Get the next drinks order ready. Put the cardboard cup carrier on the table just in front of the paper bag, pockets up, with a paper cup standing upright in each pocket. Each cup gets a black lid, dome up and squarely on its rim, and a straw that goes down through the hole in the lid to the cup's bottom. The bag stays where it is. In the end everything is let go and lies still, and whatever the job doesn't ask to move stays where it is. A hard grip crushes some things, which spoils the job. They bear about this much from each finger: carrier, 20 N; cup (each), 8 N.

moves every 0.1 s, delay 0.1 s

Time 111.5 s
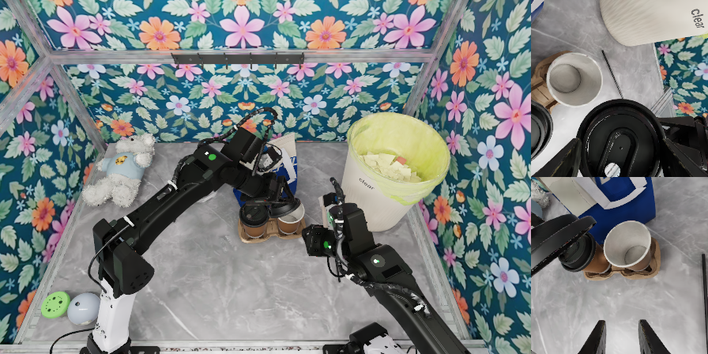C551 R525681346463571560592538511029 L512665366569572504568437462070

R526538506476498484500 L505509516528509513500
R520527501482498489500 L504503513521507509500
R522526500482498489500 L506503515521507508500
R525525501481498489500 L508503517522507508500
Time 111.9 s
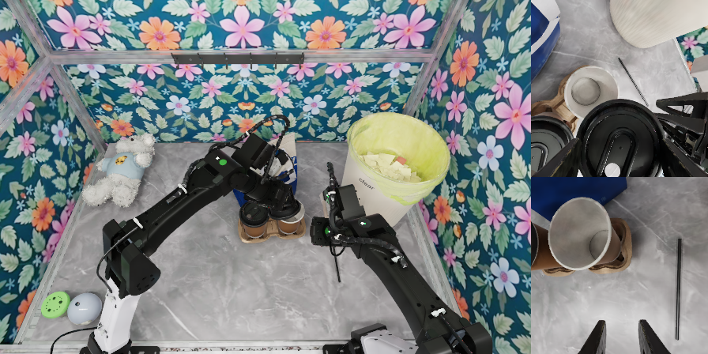C551 R533691351476587543597526503029 L513671367560579514571456446070

R523522502483499490500 L508499515520507506500
R527526502481499489500 L509500516522507507500
R530527500480499487500 L510501515523508508500
R526523500482499488500 L509501514520506507500
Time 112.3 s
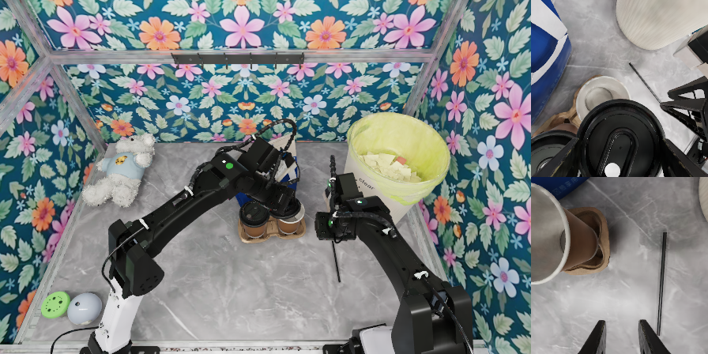C551 R539696354482593532598519501029 L514673370555581521571469437070

R529526500481500487500 L509506513519506507500
R529526497481500488500 L508509514518506507500
R527523497482500489500 L508508512516506506500
R523524493484500491500 L509506512514505504500
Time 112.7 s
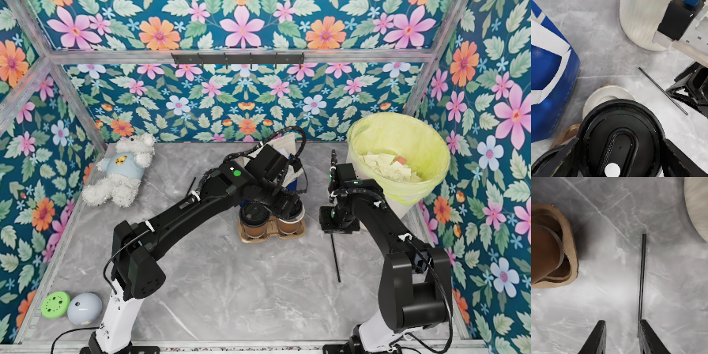C551 R546702358491598517600509499029 L516675372550581531568485428070

R517522490486500492500 L510506511512504502500
R514520489488500494500 L510508508510504501500
R511519489490500495500 L510509506507503500500
R509517488492501496500 L509506506506502499500
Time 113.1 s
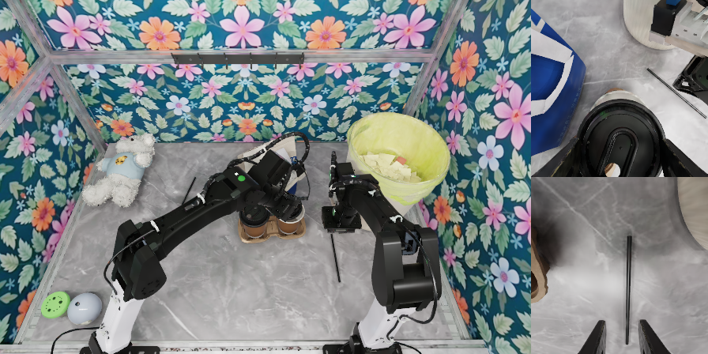C551 R551708360498600507600502499029 L517680374548580536566495425070

R507515489493501497500 L509502506505502498500
R506515488494501498500 L508502505505502499500
R506517487493501498500 L508503505504501499500
R506519485493501498500 L507505504504501499500
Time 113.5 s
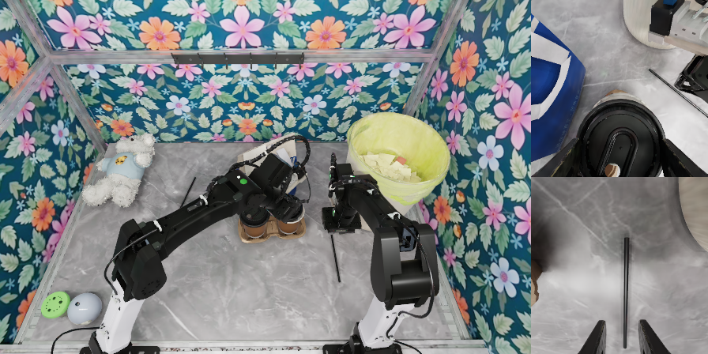C551 R551710361498600507600502499029 L518682375548579537565496424070

R505518484492501498500 L507505503503501499500
R505517483492501498500 L506503503503501499500
R505515484492501498500 L507499503503501499500
R505513484493501498500 L507498503503501499500
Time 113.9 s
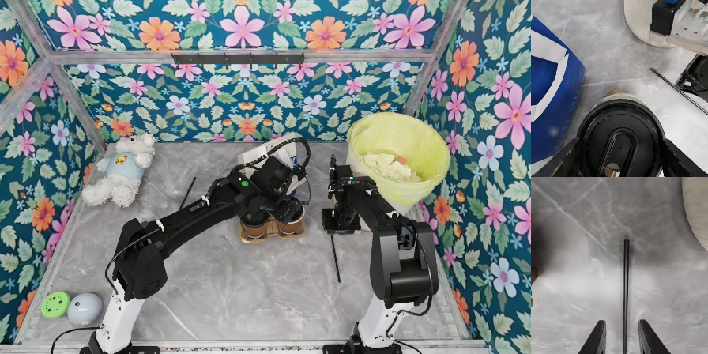C551 R551712361498600507600502499029 L518684375548579537565497424070

R505513483492501498500 L506499502503501499500
R505512483492501498500 L506498502503501499500
R505512482492501498500 L506496502503501499500
R505510485493501498500 L506496502503501499500
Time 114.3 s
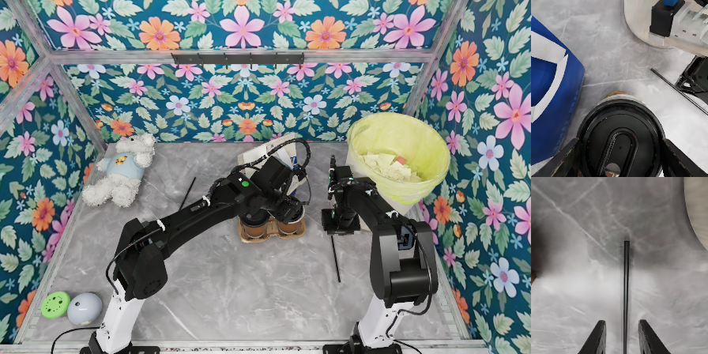C551 R551713361499600506600501499029 L518685375548579537565497424070

R504506489495501498500 L506496502503501499500
R503502493497500499500 L505496502503501499500
R501500496 L504496502
R501500497 L502497502
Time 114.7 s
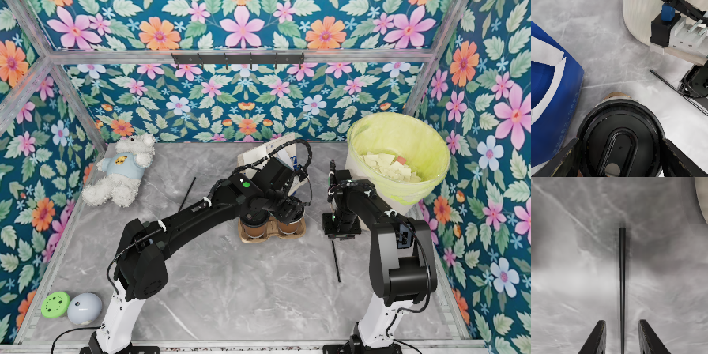C551 R553715358500600502600500498029 L519685375548579538564498424070

L501497502
L500498501
hold
hold
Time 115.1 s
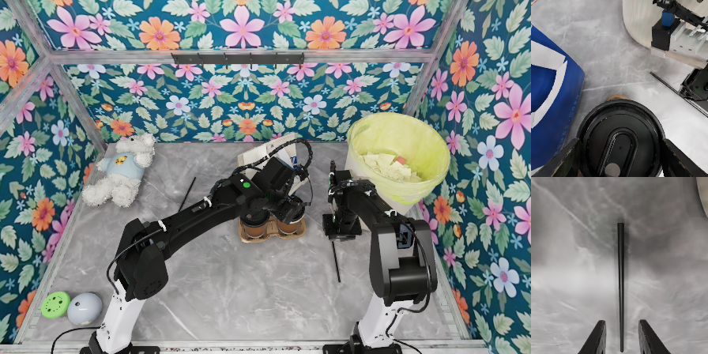C551 R553715357500600501600500498029 L519684375549578539564498423070

L500499500
L501500500
L501501500
L501502500
L501503500
L501504500
L500506500
L500508499
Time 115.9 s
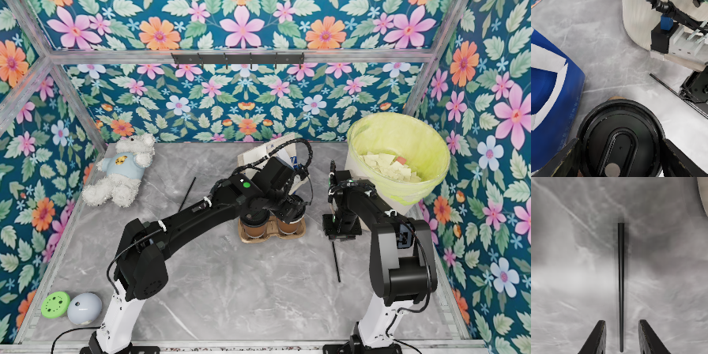C551 R553715357500600501600500498029 L520684376549577540564498423070

L500509499
L499510498
L498511498
L498512497
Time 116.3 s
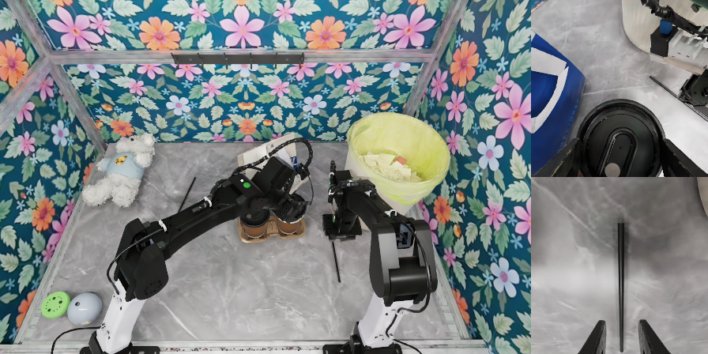C551 R553715357500600501600500498029 L520684376550577540564498423070

L498510498
L498510498
L498509498
L498509497
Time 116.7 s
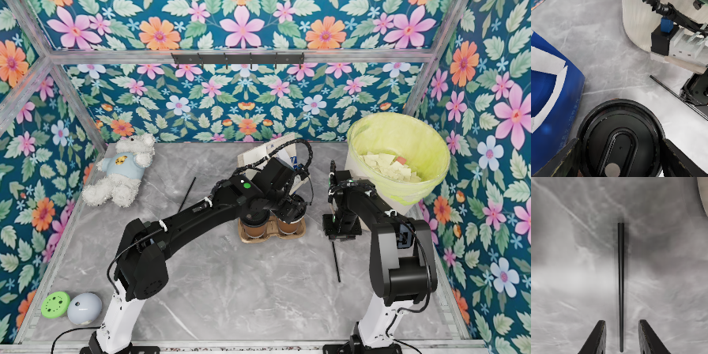C551 R553715357500600501600500498029 L520684376550577540564498423070

L498508497
L499505498
hold
hold
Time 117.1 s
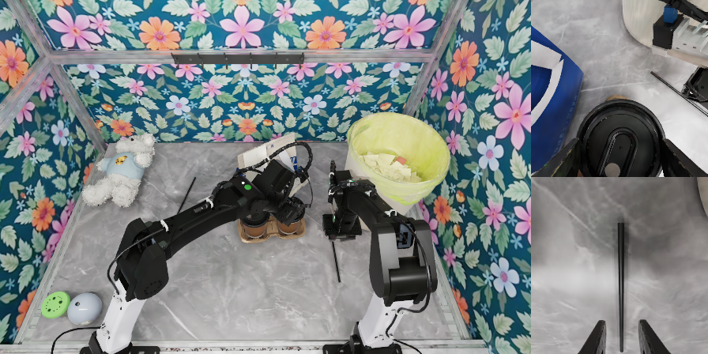C551 R553715357500600501600500498029 L520687376549578539564498423070

hold
L500500500500500499513
L500500500500500499513
L500500500500500500508
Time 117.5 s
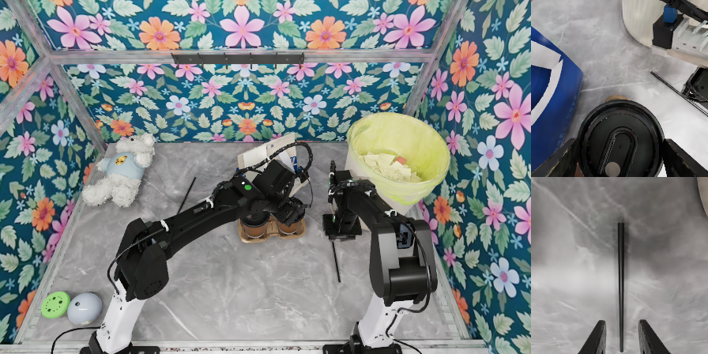C551 R553715357500600501600500498029 L520687376549578539564498423078

L500497500
L500496500
L500497500
L500497501
L500497500
L500497500
L500497500
L500497501
L500497500
L500497500
hold
